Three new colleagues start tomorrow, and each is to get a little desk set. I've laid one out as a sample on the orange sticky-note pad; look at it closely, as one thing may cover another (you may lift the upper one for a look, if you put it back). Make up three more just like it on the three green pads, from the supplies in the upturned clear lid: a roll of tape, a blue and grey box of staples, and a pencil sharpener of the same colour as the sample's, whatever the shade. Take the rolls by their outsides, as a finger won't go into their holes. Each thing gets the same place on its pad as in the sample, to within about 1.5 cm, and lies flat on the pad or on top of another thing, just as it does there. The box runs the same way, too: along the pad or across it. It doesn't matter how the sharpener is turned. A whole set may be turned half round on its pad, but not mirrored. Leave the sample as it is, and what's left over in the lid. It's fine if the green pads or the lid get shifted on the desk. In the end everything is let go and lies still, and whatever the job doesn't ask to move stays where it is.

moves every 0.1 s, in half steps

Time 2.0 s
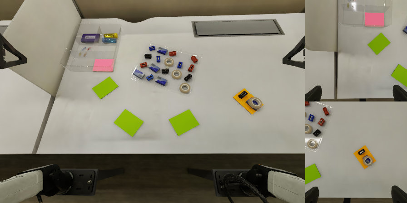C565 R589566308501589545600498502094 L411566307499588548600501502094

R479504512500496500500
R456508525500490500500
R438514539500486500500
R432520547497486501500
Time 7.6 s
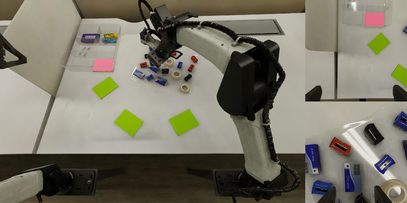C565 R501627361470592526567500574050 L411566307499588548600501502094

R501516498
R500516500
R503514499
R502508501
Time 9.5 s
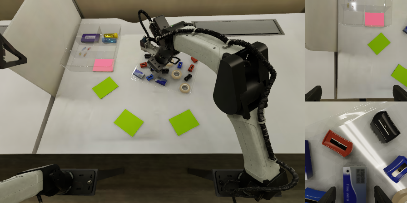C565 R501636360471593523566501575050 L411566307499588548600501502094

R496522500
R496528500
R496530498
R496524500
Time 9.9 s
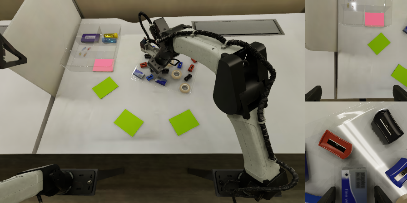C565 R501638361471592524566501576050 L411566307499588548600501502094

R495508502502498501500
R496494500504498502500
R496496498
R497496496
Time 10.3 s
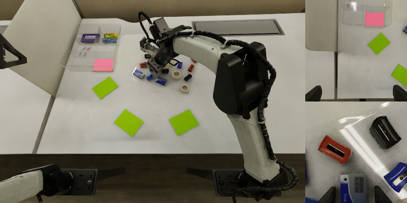C565 R500638362469592526565500576050 L411566307499588548600501502094

R500496496
R501496494
R501496494
R501496494
R501496494
R501496494
R501496494498498499469
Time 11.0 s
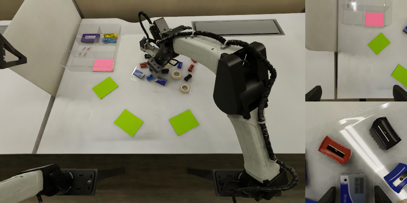C565 R500638362469591526565500576042 L411566307499588548600501502094

R501496494498498499469
R503496495499500497484
R504496496499500497491
R504498496499500497491
R504498496499500497491
R504480497 L519504507500502500500
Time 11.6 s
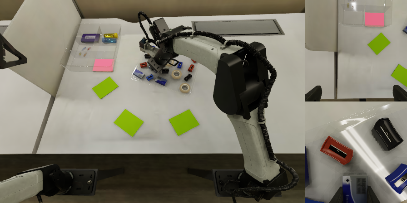C565 R499638362469591526564500576028 L411566307499588548600501502094

R504462497 L539506512497506501500
R503448499 L563512522496508500500
R501436503 L573518529496506500500
R497434510 L557518528496502500500
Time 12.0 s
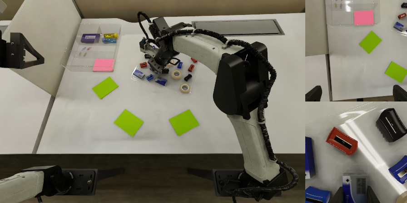C565 R500636359471593522564502577028 L422568309503589545600500492094

R504426500509496504490 L556518532497500501500
R512422484509488504490 L559520534499498502500
R517420475509484504490 L563520536499500502500
R520420468510476507490 L565524539499500502492
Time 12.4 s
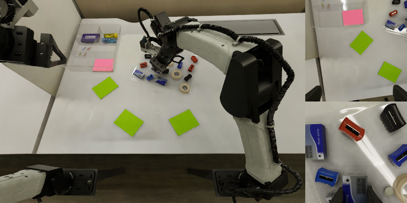C565 R503631355472594520561501579028 L431570312505590543599500488094

R522434460511470510490 L565526541499500502492
R522450460508470511490 L564524538499500502500
R519454462510466512490 L565522539502502501492
R519454471513464515490 L569522541502502501493
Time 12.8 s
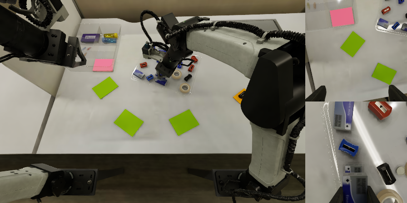C565 R508626342471595512546503589028 L444576316506592538598501483081

R518456473513466515490 L565516539
R519454471513466515490 L569518541504502500492
R518456469514464516490 L572514544506502501492
R515460470513466515490 L568508543507502499500
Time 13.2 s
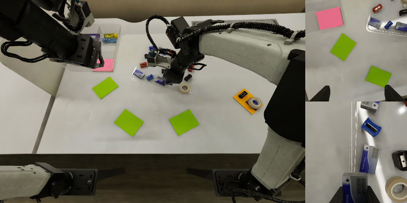C565 R513624332468594506530504595028 L455582320507594534597501478072

R516462468513464515490 L572512544507504499493
R517464466513464515490 L574518544505504498493
R518468464509466513490 L571516542505504498500
R521468461509464513490 L574520541504504500500
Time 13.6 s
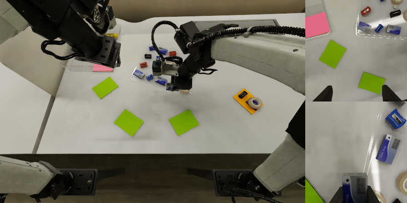C565 R518623324465594501512503599028 L465587324508594532596501473065

R521470457509464513490 L575522542504504500500
R523474453505466512490 L570520539504504500500
R525476450504464511490 L573526538504506500500
R526478448504464511490 L573530538504506500500
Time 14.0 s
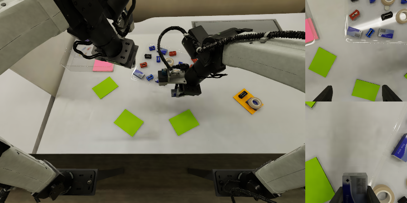C565 R522621316464593497494501600028 L476593328509595530595501468065

R527482446502466510490 L571528537504506500500
R528482443502466510490 L574532536504506500500
R527484442502464510490 L574536536503506499500
R526486444500466509490 L568534534503506499500
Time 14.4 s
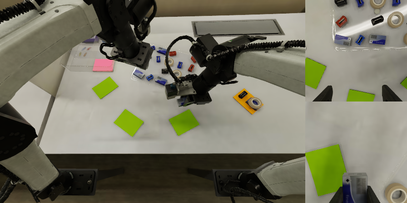C565 R528621306465593491476501597028 L486599332510595528593501463065

R527490442500466509490 L571542533502506501500
R530494439498464508490 L572548531502508501500
R528496443498468508490 L569546527502508501500
R517512461498476508490 L564554525500508500500
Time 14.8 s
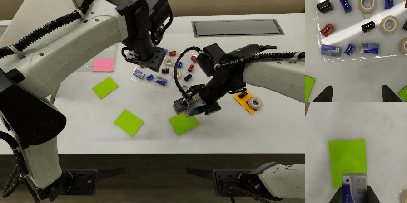C565 R532623297467593485461501592028 L495606335510596527591502459065

R506528479498484508490 L562558524500510500500
R500536491498492508490 L557556524500510500500
R494522508502498510490 L553562519500512500500
R489508517504500511490 L545560513500512500500
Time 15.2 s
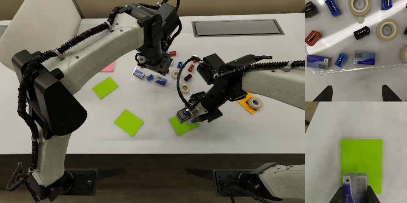C565 R535628292468593481454502589028 L502617338509597525590503456065

R488500519502502510490 L538556510501512498500
R488500514500502509490 L533552510501512498500
R490500511498504508490 L527544504500512500500
R490500511498504508490 L519550498497510501500
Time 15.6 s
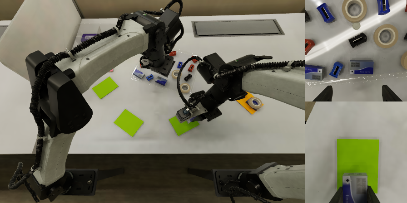C565 R534628293467593483454500589028 L504621341511596526589503454065

R493500510496504507490 L514552494496508503500
R495500506 L512550493495508502500
R495498506 L514544494497506501500
R495494506 L514538494497506501500
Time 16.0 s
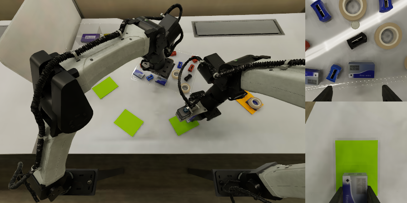C565 R534628293464592481455501589028 L504625341511596526589503454065

R496494507 L512534493497506501500
R497494505 L514526494497506501500
R498496504 L512524493497506501500
L511524492496506503500
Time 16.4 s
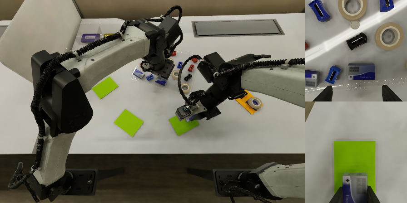C565 R533628294464591482455500589028 L505626341511596526588502453065

L512524490496506503500
L509524491496506503500
L507518495
L501514498
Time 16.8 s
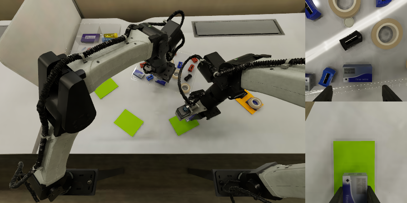C565 R533628294464591482455500589028 L506629340511596524587503451065

L499514502
L497516501
L499514502
L499508502
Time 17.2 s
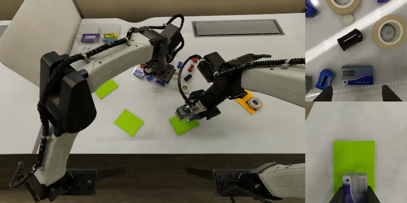C565 R533628294464591482455500589028 L506631339511597524587503451065

hold
hold
hold
hold
R500504496503500499490 L499506502499496497500
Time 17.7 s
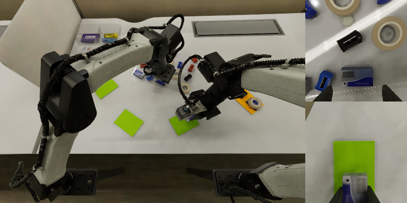C565 R533628294464591482455500589028 L506631340511596524587503451065

R499508493 L500510504500492496500
R502518492 L500516504500492496500
R502526492 L499514506500492496500
R503530490 L499520506500492496500
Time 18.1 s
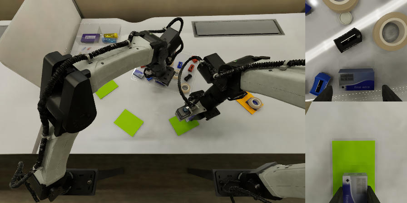C565 R533629294463591482455499589028 L506634339511596524587502451065

R502530492 L499526506499492497500
R502530492 L498532504498494499500
R502530492 L497534505498494499500
R502528492 L496530503498492499500
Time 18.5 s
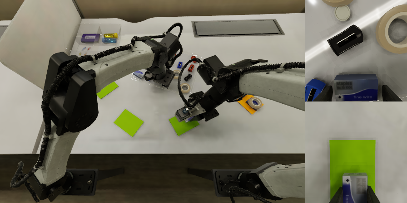C565 R533631295463591484455497589028 L506639339511597523587502451065

R503526490 L496518504498492499500
R504526488 L497508505501492498500
R504526487 L497502505501494498500
R504528488 L497496505501492498500
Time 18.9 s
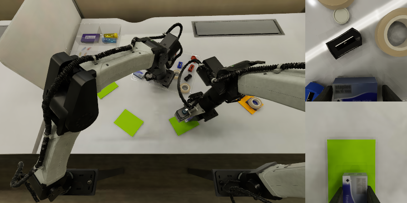C565 R533632295463591484455497589028 L507639340512596524587501451065

R504528488496500496490 L497494505501492498500
R505528489496502496490 L496494504501492498500
R506528492 L496494504501494498500
R507524490 L496494504501494498500
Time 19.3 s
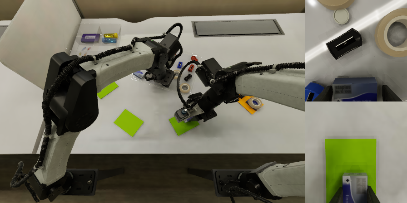C565 R533634295463591484455498589028 L507639340512596524587501451065

R507522490 L496494504501494498500
R508518488 L496494504501494498500
R508518488 L496494504501494498500
R508518488 L496496504
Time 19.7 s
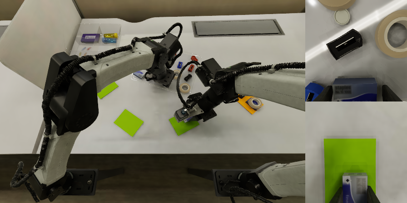C565 R533634295463591484455497589028 L507639340512596524588501452065

R508518488 L496496503
R507516490 L497496501
R504510496 L498496499
R503504499 L498496499
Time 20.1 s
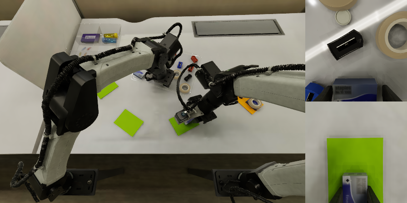C565 R533636294464591482456500590028 L507639340513596525588501453065

L498496499
L498496499
L498496499
L499496497
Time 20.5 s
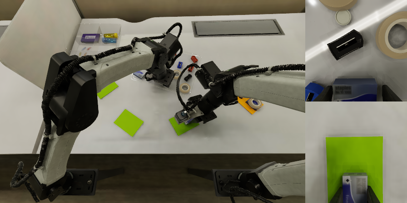C565 R534637294464592483456499590028 L507639340513596525588501453065

L498496499
L498496499
R498500499500500500516 L498496499500500500474
R500500500500500500516 L498496499500500500474
R500500500500500500511 L501496498498500499487
